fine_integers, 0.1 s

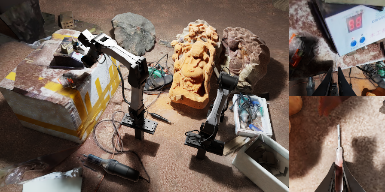R 291 -227 15, 41 -2 -91, -2 -100 1, 18. L 78 533 433, 9 51 -85, 98 -17 0, 15. Camera -767 -130 1309, 63 24 -74, 35 -94 0
29114,-22705,1459,30610,-280,6518,1775,7827,53326,43346,-20906,-17524,-5882,1472

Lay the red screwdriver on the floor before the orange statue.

28997,-22665,1957,30642,-273,6416,1524,7800,53274,43435,-20929,-17444,-5883,1578
